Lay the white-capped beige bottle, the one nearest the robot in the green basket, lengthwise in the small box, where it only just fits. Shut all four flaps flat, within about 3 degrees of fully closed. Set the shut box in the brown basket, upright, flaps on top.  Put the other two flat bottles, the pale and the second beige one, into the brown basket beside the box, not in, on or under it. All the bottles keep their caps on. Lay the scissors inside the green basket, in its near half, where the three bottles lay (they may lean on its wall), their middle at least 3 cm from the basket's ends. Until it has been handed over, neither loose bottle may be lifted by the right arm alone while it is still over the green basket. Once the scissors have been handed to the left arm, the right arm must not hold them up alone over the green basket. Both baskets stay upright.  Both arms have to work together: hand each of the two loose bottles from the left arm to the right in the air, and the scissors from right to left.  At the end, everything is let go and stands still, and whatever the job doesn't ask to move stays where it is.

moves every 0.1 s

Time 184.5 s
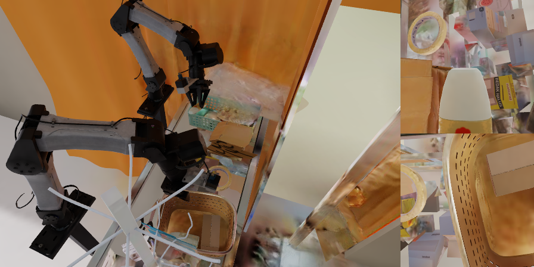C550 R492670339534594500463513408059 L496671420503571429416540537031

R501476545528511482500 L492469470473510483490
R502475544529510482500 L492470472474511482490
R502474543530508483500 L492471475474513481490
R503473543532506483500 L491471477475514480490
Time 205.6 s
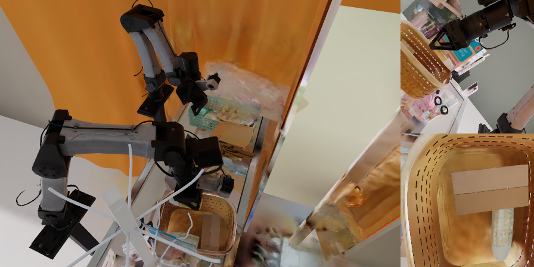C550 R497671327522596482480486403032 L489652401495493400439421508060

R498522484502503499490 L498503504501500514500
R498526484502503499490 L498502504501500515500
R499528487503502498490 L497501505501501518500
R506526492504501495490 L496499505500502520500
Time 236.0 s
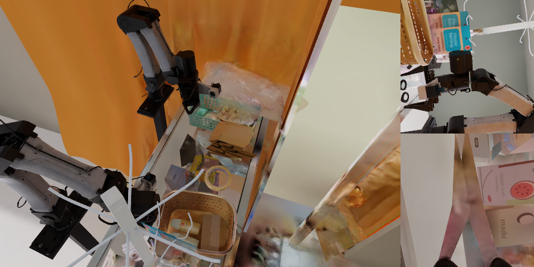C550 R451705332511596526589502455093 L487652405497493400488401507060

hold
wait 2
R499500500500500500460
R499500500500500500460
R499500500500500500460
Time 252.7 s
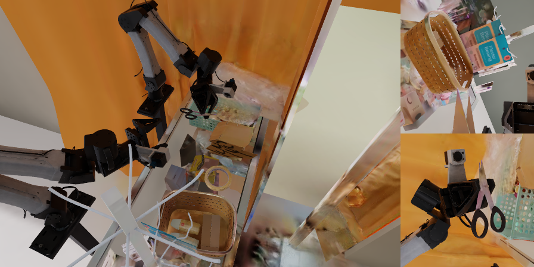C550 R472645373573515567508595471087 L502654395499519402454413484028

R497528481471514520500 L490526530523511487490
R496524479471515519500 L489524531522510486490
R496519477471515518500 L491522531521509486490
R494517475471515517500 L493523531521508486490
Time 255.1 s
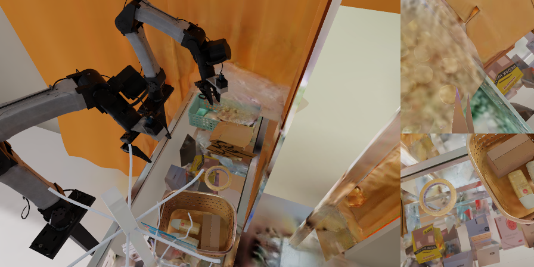C550 R472648357561574473443517419087 L513675431525585453412499452028

R489499481490505504500 L494499498496500501490
R490499483492504504500 L494499498496500501490
R491499485493503503500 L494499498496500501490
R491499486493503503500 L493499498496501501490
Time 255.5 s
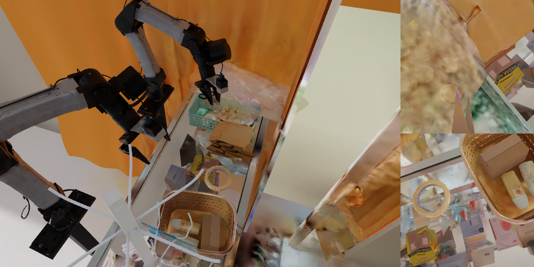C550 R471648356560574471442515420087 L513675432525585453412499452028

R492498486493503503500 L493499497496501501490
R492498486493503503500 L494498497496501501490
R492499486493502503500 L495499496496501501490
R492499486493502503500 L494499496496501501490
R492499487493502503500 L495499496496501501490
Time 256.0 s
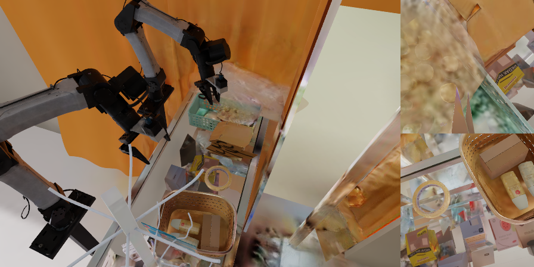C550 R471648356560574470442515420087 L513675432525585453412499452028

R492499487493502503500 L494499496496501502490
R492499487493502503500 L495498496496501502490
R492499486493502503500 L495498496496501502490
R492499486493502503500 L495498496496501502490
R492499488494502503500 L495498496496501501490
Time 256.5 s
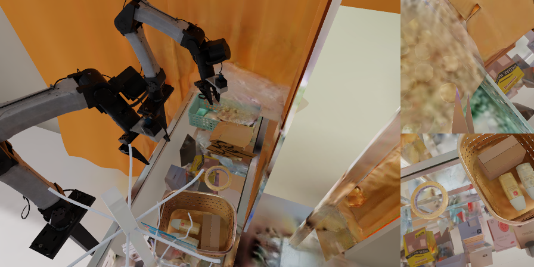C550 R471648355560574469442514420087 L512675432525584453412499452028

R493499489495502503500 L495498496496501502490
R493499489495502503500 L495499497496501501490
R493499490495502503500 L495499497497501501490
R493499490495502503500 L495499497497501501490
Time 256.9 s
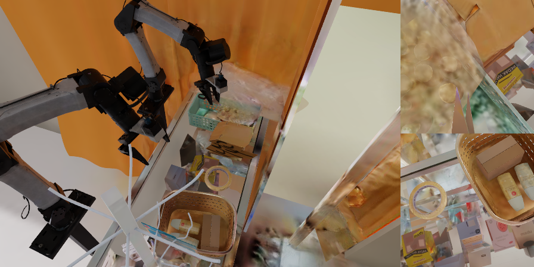C550 R470648355560574469442513420087 L512675432525584452412499452028

R494499490495502503500 L495499497497501501490
R494499490496502503500 L495499497497501501490
R494498491496502502500 L495499497497501501490
R494498491496502502500 L495499497497501501490
R494499491496502502500 L495499497497501501490
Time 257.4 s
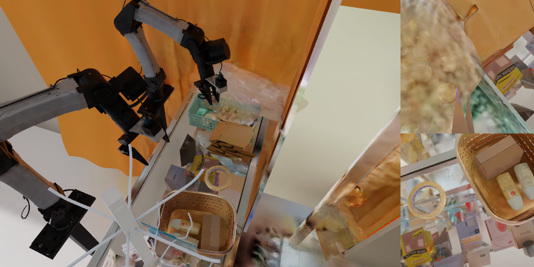C550 R470648355559574468441513420087 L512675432525584452412499452028

R494499491496502502500 L496499497497501501490
R494498491496502502500 L498499498
R494498491496502502500
R494499491496502502500
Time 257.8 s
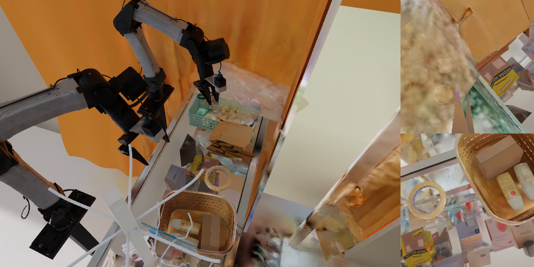C550 R470648355559574468441513420087 L511675431524583450412497453028

R494499491496502502500
R494498491495502503500
R494499491495502503500 L499516499503500502490
R494498491496501502500 L499531499506500503490
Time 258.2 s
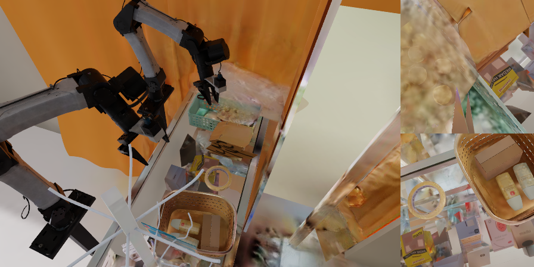C550 R470648355559574468441513420087 L511676431524583450412497453028

R495499491496501502500 L499530499506499503490
R495499491496501502500 L502536499507499503490
R495499491496502502500 L505535499508498502490
R495499491496502502500 L506530500507498501490
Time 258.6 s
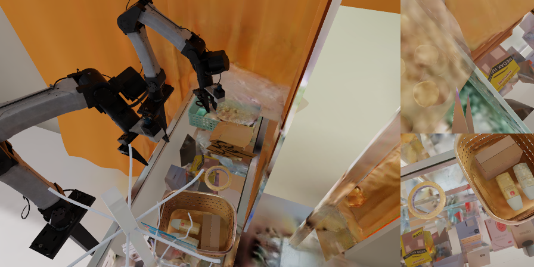C550 R470648355559574468441513420087 L510685431520586453412495453028

R495499491496502502500 L505529501506498501490
R495499491496501502500 L506525501505498499490
R495499491496501502500 L506522500504499499490
R495499492496501502500 L505521500504499500490
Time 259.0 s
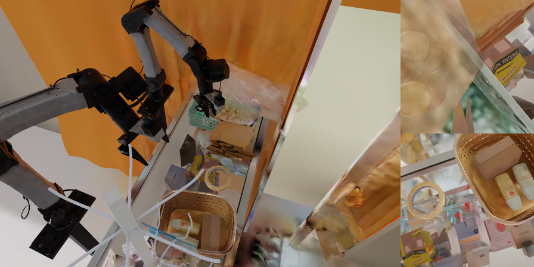C550 R470648355559574468441513420087 L509693431518588457412495453028

R495499492496501502500 L505518500503499499490
R495499492496501502500 L504517500
R495499493496501502500 L503514501
R495499493497501502500 L503513501
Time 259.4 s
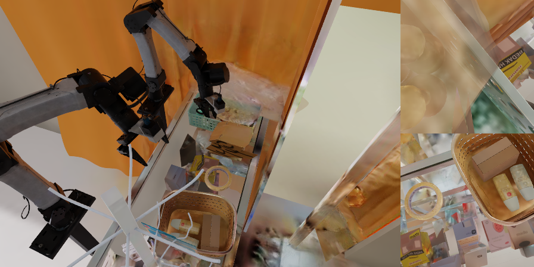C550 R470648354559574467441511420087 L510697431519588457412496453028

R496499494497501502500 L503512500
R497499495 L502514501
R498499496 L502515501503499501490
R498499496 L502514501503499501490
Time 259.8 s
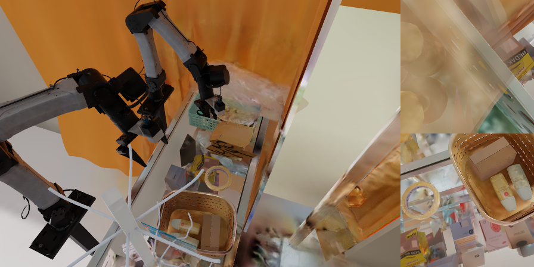C550 R469648354558574466441510420087 L511700431519588457412496453028

R498498497 L501511501503499501490
R498498497 L501508502
R499499497 L500506502
R499499497 L500507502
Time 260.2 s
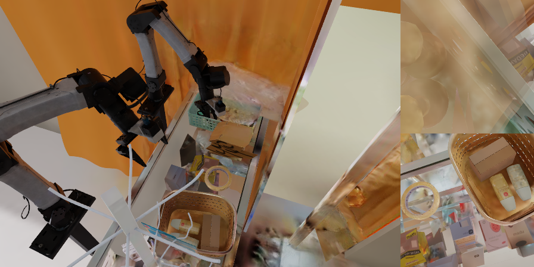C550 R469648353558574466441510420087 L511701431519588457412496453028

R499499497 L500507502
R499499497 L499507502503499501490
R499499497 L499507502503499501490
R499499497 L499507502503499501490
R499500498 L499506502503499501490
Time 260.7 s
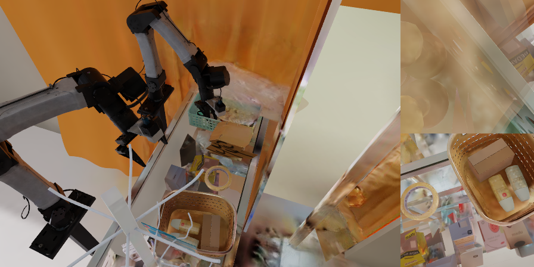C550 R469647353558574465441509420087 L511701430520588457412497453028

L499506502503499501490
L499506502503499501490
L499506502503499501490
L499506502503499501490
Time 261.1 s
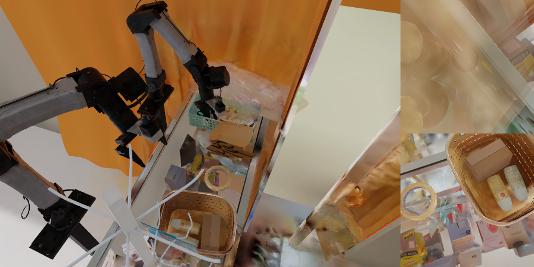C550 R469647353557574465440508420087 L511701431520588457412497453028

L500506502502499501490
L500505502
L500503502
L500502501
